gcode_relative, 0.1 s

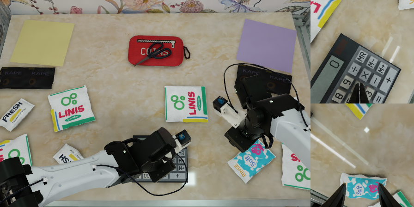R 252 -234 85, 10 3 -99, 67 -74 5, 51. L 197 -26 52, 26 -44 -86, -86 -51 0, 0. Camera -8 1 864, 42 1 -91, 0 -100 -1

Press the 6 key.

T1 G91 G1 X0.0 Y0.0 Z0.0 A0.0 B0.0 C0.0 S50.0
T2 G91 G1 X-4.1 Y5.7 Z-9.6 A1.8 B1.1 C0.1 S0.0
